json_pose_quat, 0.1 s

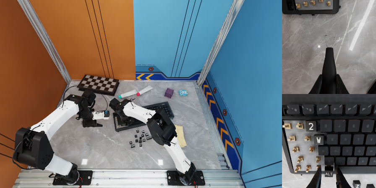R 316 40 38, 15 3 -99, 25 -97 1, 26. L 265 222 125, 3 -9 -100, -97 -23 -1, 23. Camera -124 -59 885, 64 0 -77, 0 -100 0
{"right": {"position": [0.316, 0.040, 0.038], "rotation": [0.004, -0.989, -0.126, -0.075], "gripper": 0.026}, "left": {"position": [0.265, 0.222, 0.125], "rotation": [0.026, 0.784, -0.620, 0.037], "gripper": 0.023}}

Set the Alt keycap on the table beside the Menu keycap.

{"right": {"gripper": 0.021}, "left": {"gripper": 0.000}}
